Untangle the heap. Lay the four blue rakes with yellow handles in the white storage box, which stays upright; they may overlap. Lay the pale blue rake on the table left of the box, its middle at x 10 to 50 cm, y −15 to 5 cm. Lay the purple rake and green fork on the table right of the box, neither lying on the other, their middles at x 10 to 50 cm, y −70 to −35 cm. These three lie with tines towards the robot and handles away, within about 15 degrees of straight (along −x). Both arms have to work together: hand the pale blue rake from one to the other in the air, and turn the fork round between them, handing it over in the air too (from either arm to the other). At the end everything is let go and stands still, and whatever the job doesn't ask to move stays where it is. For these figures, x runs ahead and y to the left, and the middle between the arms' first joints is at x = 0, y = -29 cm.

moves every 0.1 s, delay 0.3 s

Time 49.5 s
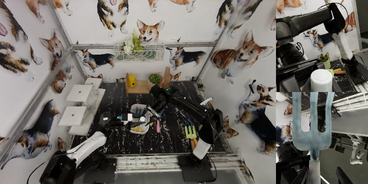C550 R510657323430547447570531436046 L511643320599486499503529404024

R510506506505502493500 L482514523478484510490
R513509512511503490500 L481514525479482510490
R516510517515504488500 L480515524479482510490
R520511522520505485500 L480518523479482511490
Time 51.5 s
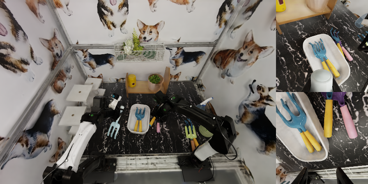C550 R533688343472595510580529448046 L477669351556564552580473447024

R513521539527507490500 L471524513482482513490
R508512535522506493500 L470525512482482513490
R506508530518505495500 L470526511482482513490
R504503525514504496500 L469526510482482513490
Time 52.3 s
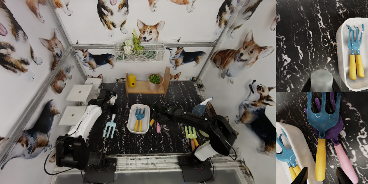C550 R538703353486591538581533452046 L463686360521591535597483483023

R507502511506503495500 L471535506486484513490
R507502511506503495500 L477539503489487510490
R507502511506503495500 L482541502492489507490
R507502511506503495500 L488530501497492505490
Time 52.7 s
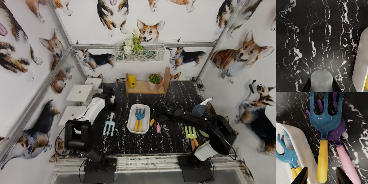C550 R538702353485591539581534452046 L455697364505598521600495499023

R507501511505503495500 L490535497497494503490
R507502511505503495500 L492540493497496503490
R507501511505503495500 L493536494497497502490
R507501511505503495500 L494535493497497502490
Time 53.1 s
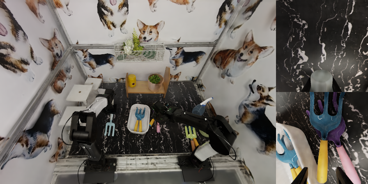C550 R538702353485591539581534452046 L452707364499599515600500507024

R507501511505503495500 L495531496498498501490
R507501511505503495500 L495529496
R507501511505503495500 L495527493498498501490
R506500510505502496500 L495520493498498501490
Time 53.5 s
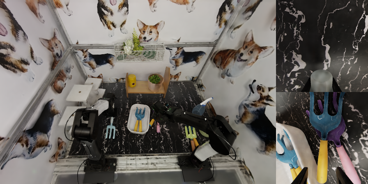C550 R538703353486591539581534452046 L451717363498599513600501508023

R505498509505502498500 L495515494498498501490
R503497507504501499500 L495512494498498502519
R502498505503501499500 L495512494498498502519
R503499503 L495512494498498501517
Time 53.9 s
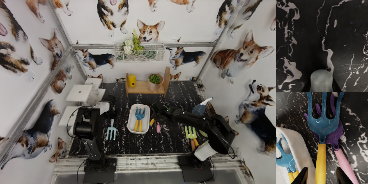C550 R539703355489590542582532452046 L451722363498599513600501508023

R503499503 L497513491496499500500
R502499503 L497513491496499500500
R502499502 L497512491496499500500
R502499502 L497512491496499500500
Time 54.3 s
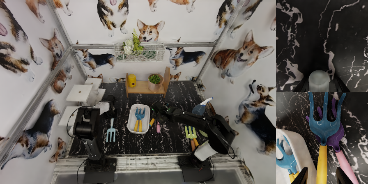C550 R539703355489590543582533452046 L451722363497599514600502509041

R502499502 L497512491496499501500
R502499502 L499503492497500500500
R502499502 L500494494
R502499502 L501479495498501499500
R502500501 L502464497499502498500
L503460499
L502454496502502498500
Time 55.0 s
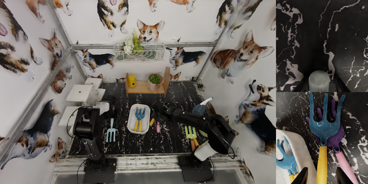C550 R539703356490589544581533452046 L451721363497599514600502509041

L500457490501502499500
L499461485500502500500
L498464485503502500515
L497470486505502500515
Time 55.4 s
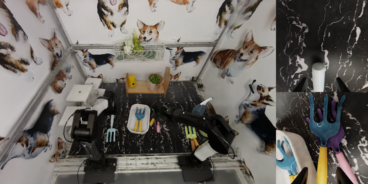C550 R539703356490589544581533452046 L451709366498598518600501508041

L497475486506502500507
L497482487505502500500
L496490485504502501500
L495494486505502501500
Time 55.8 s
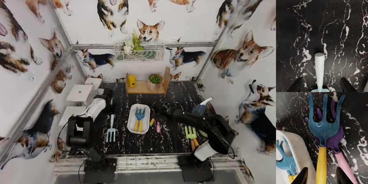C550 R540703356490589544582532452046 L451697364499597526600500506056

L495495488506502501500
L494492492508501501500
L495494496507501501500
L495494497507501501500
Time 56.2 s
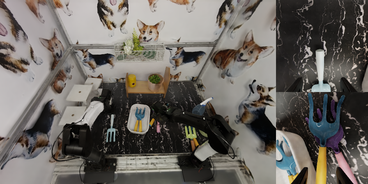C550 R540703356490589544582532452046 L451694361499595530600500505056

L495495496507501501500
L495496496506501501500
L496497497504501501500
L497498500
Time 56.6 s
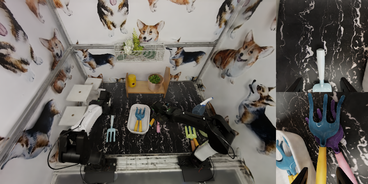C550 R540703356490589544582532452046 L450692359499593537600499503056

L497500499
L497501499
L497501498
L497501498
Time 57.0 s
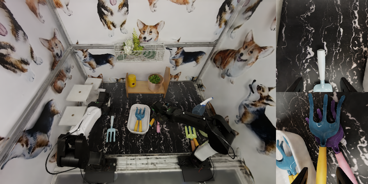C550 R540703356490589544582533452046 L450692359500592539600499503056

L497501498
L497501498
L497501498
L497500498
L498499499
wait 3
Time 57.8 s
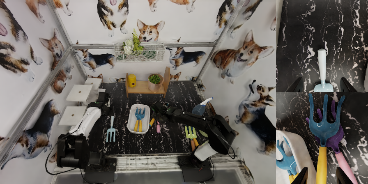C550 R540703356490589544582533452046 L449692359499592540600500503056

R495506503497499503490
R490512505495498506490
R486524506493497507494
R485536507491498507500
R486540504492498505500
R487537502494498503500
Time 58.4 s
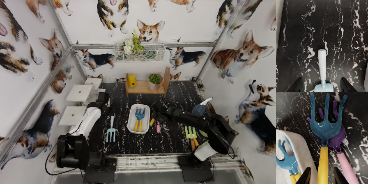C550 R538704357487589543581535452036 L449692359499592540600500503056

R488528501496498503500
R489522502497498503500
R491518501497499502500
R492516499497499501500
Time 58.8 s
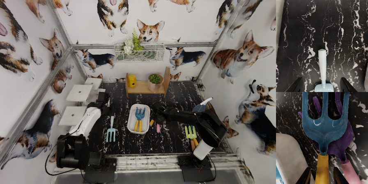C550 R536715358486591538581533451036 L449692359499592540600500503056

R494514498497499501464
R496511498497499501464
R497509498497499501480
R497509497497499501480
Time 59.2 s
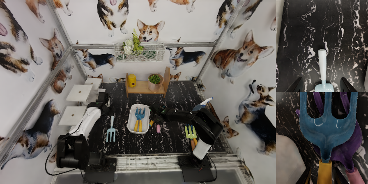C550 R535717359485591538580534451021 L449692359499592540600500503056

R496509497497499501481
R496509497497499501490
R496509497497499501490
R499506497
R500503496498499500490
R504496494
R507490492498498499490
R510479490
R511468490
R510457492
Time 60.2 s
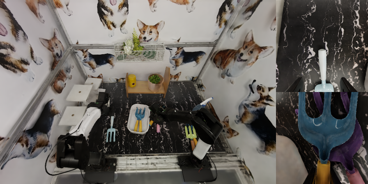C550 R536717359485591537581533451021 L449692359499592540600500503056

R509451494
R500448496499498499490
R493450495500496497490
R480462492501493492490
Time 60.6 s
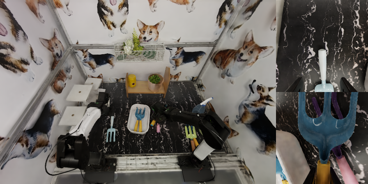C550 R539705356485591538581533452021 L449692359499592540600500503056

R471473488501491487490
R477486490501493488490
R477497492501494486490
R478502494502495484490
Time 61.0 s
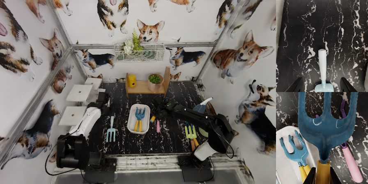C550 R532693356485591539585532458021 L449692359499592540600500503056

R471500497504494484490
R463498496505493485490
R465498495506493484490
R469498497506494484490
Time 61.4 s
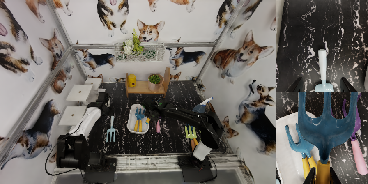C550 R522693353493592539592521467021 L449692359499592540600500503056

R473501497505494484490
R479504497505495485490
R483505498504496486490
R491503499504497489490
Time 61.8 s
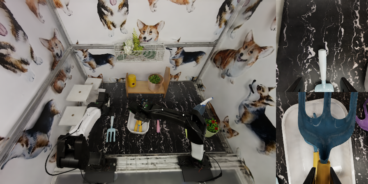C550 R508694351499590543597512477021 L449692359499592540600500503056

R495505500503498491490
R498506500503498492490
R496507500503498493490
R495507500503498493490
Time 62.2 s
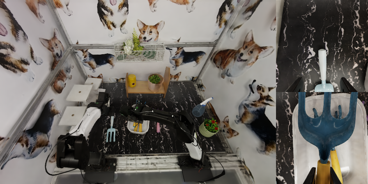C550 R502696350504589546598505482021 L449692359499592540600500503056

R495505499502498494490
R497504501502499496490
R500505501502499496490
R501507501502500496490
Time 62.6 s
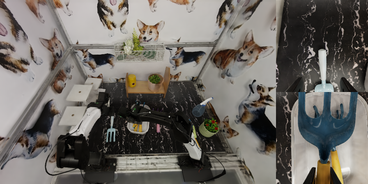C550 R500699350507588546599501483021 L449692359499592540600500503056

R502508500502500496490
R502508500502500496490
R502507500502500496490
R502506500501500496490
R502506499501500496490
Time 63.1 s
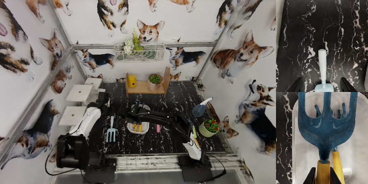C550 R500700350507588547599501484021 L449692359499592540600500503056

R502506499501500496490
R502506499501500496490
R502506499501500496490
R502506499501500496490
R502505499501500496490
R502502500
R501498501
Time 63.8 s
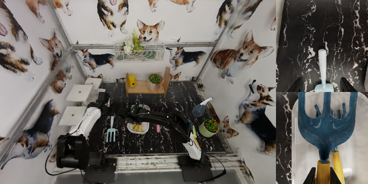C550 R500701350508588547599500484021 L449692359499592540600500503056

R501496501
R501496501
R501497501
R501497500
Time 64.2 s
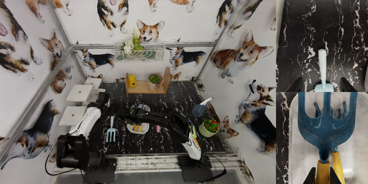C550 R500702350509587548599498484021 L449692359499592540600500503056

R501497500
R501497501
R501497500
R501497500
R501497500
R501497501
R501497501
R501497500
R501497500
R501497500
R500499501501500501490
R500501503501501502490
R501510503502501503490
R504519503501502503490
R504527502
R501527504501502503490
R498526505502502504490
R498526505501502503490
